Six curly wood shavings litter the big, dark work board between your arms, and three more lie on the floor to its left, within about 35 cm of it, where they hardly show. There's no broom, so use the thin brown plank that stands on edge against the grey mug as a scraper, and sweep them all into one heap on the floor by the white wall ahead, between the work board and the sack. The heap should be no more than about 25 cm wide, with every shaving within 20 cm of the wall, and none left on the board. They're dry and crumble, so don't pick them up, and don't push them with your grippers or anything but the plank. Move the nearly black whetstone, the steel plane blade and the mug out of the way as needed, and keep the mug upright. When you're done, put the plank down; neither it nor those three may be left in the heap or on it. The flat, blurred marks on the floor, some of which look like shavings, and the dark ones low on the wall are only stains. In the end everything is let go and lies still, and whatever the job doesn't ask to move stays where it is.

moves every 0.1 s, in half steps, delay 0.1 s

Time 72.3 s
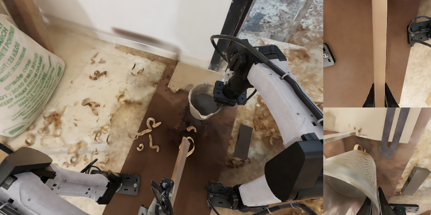C568 R550640308490599495597509477008 L495637220524596512593480469011

R605458486516490507494
R605460486516490507494 L501500501
R606460488516490507494 L510500513
R606460493517490506493 L515500524
R606462499518488504494 L531502548499498499490
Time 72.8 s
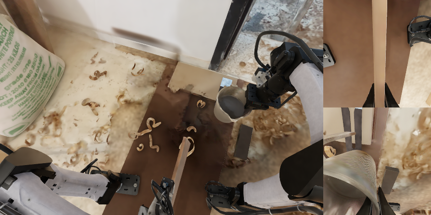C568 R574639304488599494597511476008 L495637220524596512593481469011

R609466505517488503494 L545502565499498496490
R610472503514490503493 L562504585499500493490
R613472500514490503493 L566508598500504494490
R609474502513490501493 L570510605500506497490
R605476500514492500493 L573512605499510499490
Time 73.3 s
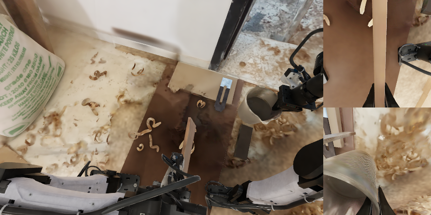C568 R598639302486599496597513477008 L506637237528595512594476477011

R585488503513492499493 L580506604497510494490
R568498500513492499493 L587498602497510492490
R541512502510492499493 L575498587497510492490
R527522507511494497493 L566502572497510492490
R513528507510498499493 L545504543497508492490
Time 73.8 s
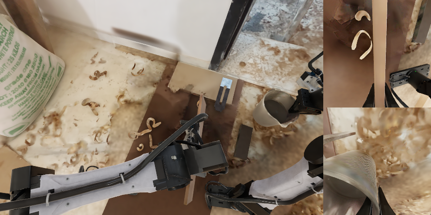C568 R613644302487599499597513481008 L521640260529595512594474478011

R501534496 L534508523497506494490
R500526494 L523516509497506494490
R503518497 L520526506497502494490
R503504497507502501494 L513548504
R503502497506502500493 L499576501
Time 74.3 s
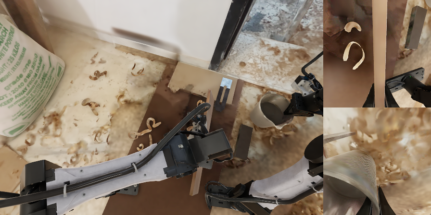C568 R612651301486599498597514482008 L526641263534593512592470475011

L494576500494500506490
L492560500494500506490
L496536501
L499522501
L499518501
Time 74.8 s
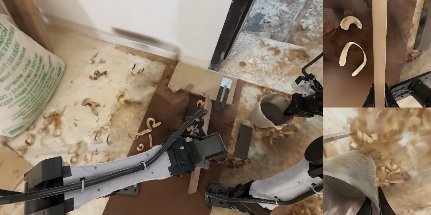C568 R612651301486599500597514482008 L525650263533594511592471475011

L500518503
L499518501
L499518501
L497516500
L499510501
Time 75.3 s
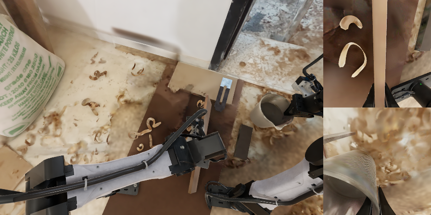C568 R612651301485599500597514482008 L525651263533594510592470476011

L500508500
L497508500
L497508500
L497508500
L497506500
L497506500
L497506500
L497506500
L497506500
L497506500
R501502501500500500529 L487506507500496503490
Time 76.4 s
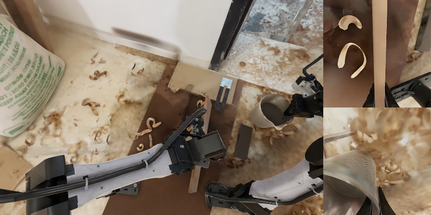C568 R612651301485599500597514482008 L525651263533594510592470476011

R501502501500500500529 L474506514500494503490
R501498499499500501520 L446506525500490503490
R500496497 L419506535501486504490
R504478496 L394506538503484506490
R508462497 L384504536504486507490
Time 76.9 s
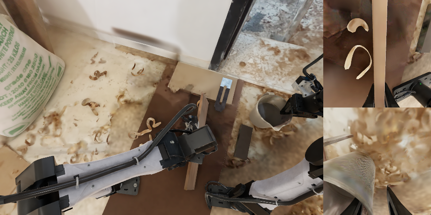C568 R612651301485599500597515482036 L519651267537592509592465480011

R517430503 L378504531504490510490
R523408506 L378504525506494511490
R518402499509502492500 L380504521504498510490
R513406493511502489500 L384504519506500509490
R493412473514508486513 L397504521506504509490
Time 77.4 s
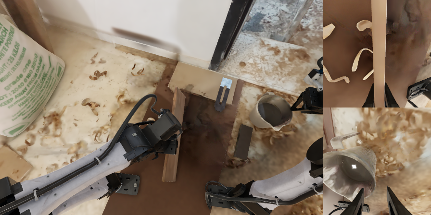C568 R614639300484599500597516480036 L499651273536592511593465486011

R482400462521512479513 L407504522506506509490
R471398450526514477515 L418504525506510511490
R466410449524516479509 L425502527506510511490
R475438460517514486507 L433502529507512510490
R480458472510512490500 L435502534507512510490
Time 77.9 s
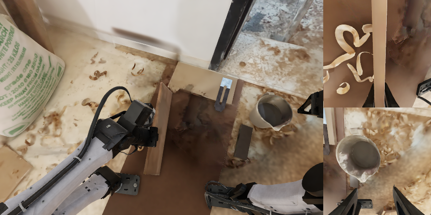C568 R609623292495599512597508476058 L485652279538592510592464485011

R490476484506510494500 L438502537507516513490
R494486491504506496500 L438502542508516514490
R497486494504504496500 L436498546510516516490
R497484494504504496500 L433496549511516517490
R497484494504504496500 L426498548511514520490
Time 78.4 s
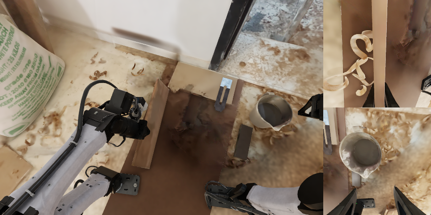C568 R608621290497599514596507473060 L477652285542590506589460478011

R497484494504504496500 L421500548511514520490
R499486496504502496500 L415500548513514521490
R500492497 L414498549511514523490
L408500549513516524490
L402502549514516526490
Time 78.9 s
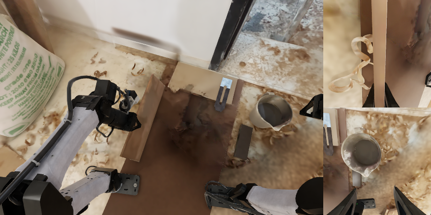C568 R607618289499599516596506472060 L467652292546589502586456473011

L392504550514516526490
L381504553514516528490
L367504556514516531490
L357504557513516533490
L361494556513514527490
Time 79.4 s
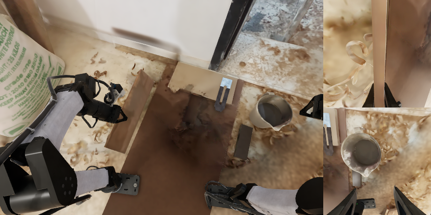C568 R607618289499599516596506472060 L450653301547588503585456471011

L356494556511514528490
L356494553510514527490
L356494553510514527490
L356494550508512525490
L356494550506512525490
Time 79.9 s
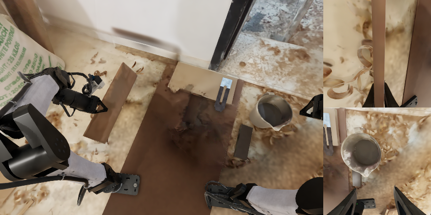C568 R607618289499599516596506472060 L430653310546589505585458469011

L358494547506512525490
L363494546504512524490
L398488531504510524490
L432482514504508524490
L469456500507508530490
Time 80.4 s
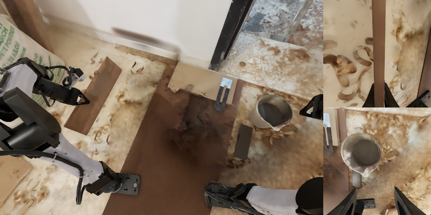C568 R607618289499599516596506472060 L411653319544590505586460467011

L490432493508506531490
L501410490510506535490
L517394486510502533490
L527404496513500524490
L533418496511498514490
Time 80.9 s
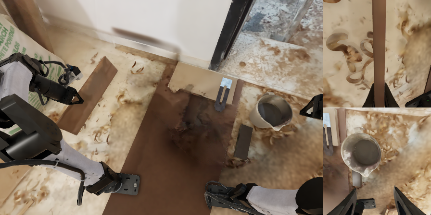C568 R607618289499599516596506472060 L408645317527596506590477463011

L525440497508498509490
L523452497507498504490
L520456500507498501490
L520456500507498501490
L520456503510498501490
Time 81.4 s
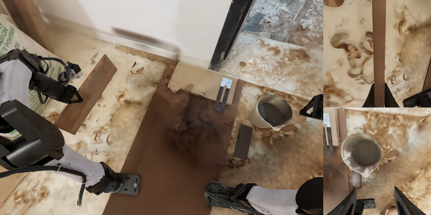C568 R607618289499599516596506472060 L409643316525597506591479463011

L518456504510500501490
L516458504510500501490
L511470506508500500490
L504482510507498501490
L501490510
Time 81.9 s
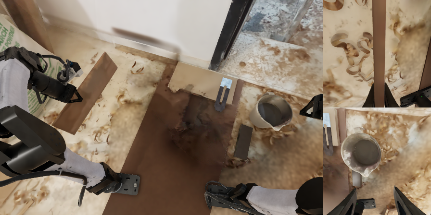C568 R607618289499599516596506472060 L411638315524597508591481463011

L500492508
L499492507
L500494506
L500498503
hold
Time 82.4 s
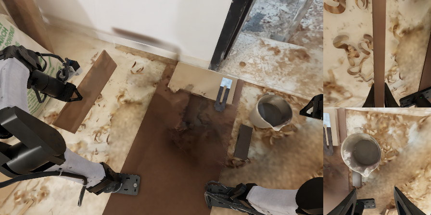C568 R607618289499599516596506472060 L412637316524597510591481464011

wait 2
L499500493499494501490
L497500489499486504490
L494504472494466511490
L490512456489448517490
L485520439483432520490
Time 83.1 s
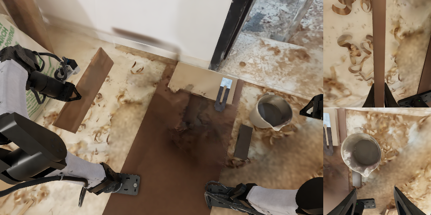C568 R607618289499599516596506472060 L412635315520597514594485471011

L479524433479424524490
L475524432477418525490
L472524429477414528490
L469526429477414528490
L468524428477412531490
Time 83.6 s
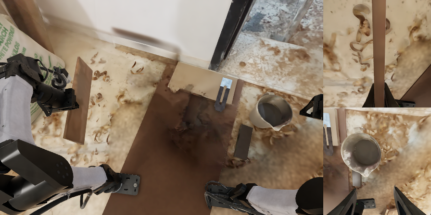C568 R607618289499599516596506472060 L412636303500599511598497522011

L466524429479412532490
L464522429477412534490
L462520428479412535490
L462520425477412537490
L465520422476414535490
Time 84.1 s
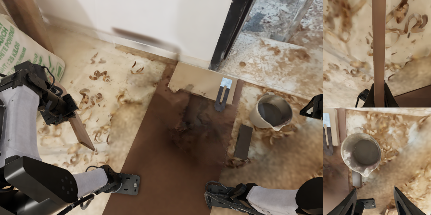C568 R607618289499599516596506472060 L410637295486599501577511562011

L465518422476416535490
L468520433479432532490
L471524445480448528490
L473534456483468523490
L476542465482482518490
